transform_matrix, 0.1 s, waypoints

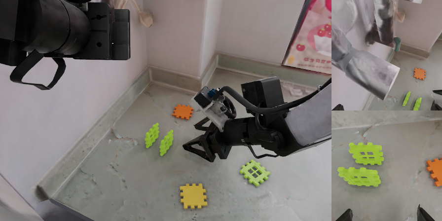R 304 -4 43, 34 78 -53, 90 -44 -7, 69. L 274 170 314, 84 -1 -55, -2 -100 -1, 92. Camera -67 40 494, 71 4 -70, 4 -100 -2
right matrix: 0.291 0.895 0.337 0.304 0.450 -0.439 0.778 -0.004 0.844 -0.074 -0.531 0.043; gripper: 0.069
left matrix: 0.547 -0.023 0.837 0.274 -0.024 -1.000 -0.012 0.170 0.837 -0.013 -0.547 0.314; gripper: 0.092

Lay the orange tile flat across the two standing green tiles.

right matrix: 0.207 0.935 0.287 0.354 0.523 -0.353 0.776 -0.013 0.827 -0.011 -0.562 0.054; gripper: 0.070
left matrix: 0.546 -0.023 0.837 0.275 -0.024 -1.000 -0.012 0.170 0.837 -0.013 -0.546 0.315
